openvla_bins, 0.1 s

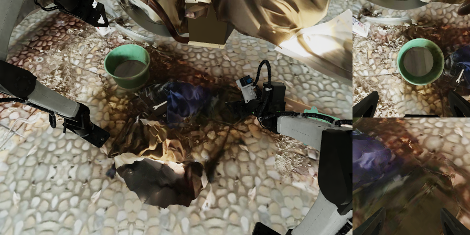R 241 -68 777, -39 -31 87, 88 -40 25, 76. L -268 -323 622, 25 3 97, 86 45 -23, 94. Camera 718, -2 -47 -88

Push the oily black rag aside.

123 123 137 128 128 127 203 128 128 128 128 128 128 255
